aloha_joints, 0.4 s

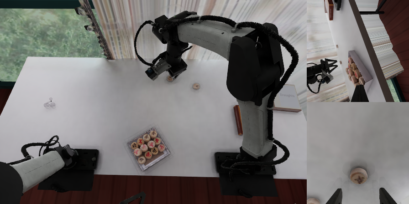R joints 36 129 105 -66 0 -87, 353 -58 41, 0 0 -100, 85 53 0, 48. L joints -142 108 56 -57 -61 -21, -105 42 65, 67 -59 -46, -34 31 -89, 0. Camera -38 2 614, 41 2 -91, 2 -100 -1
[-2.476, 1.889, 0.972, -0.989, -1.059, -0.369, 0.00, 0.623, 2.243, 1.836, -1.158, 0.005, -1.511, 0.52]

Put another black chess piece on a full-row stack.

[-2.476, 1.889, 0.972, -0.989, -1.059, -0.369, 0.00, 0.626, 2.260, 1.819, -1.139, 0.005, -1.512, 0.52]
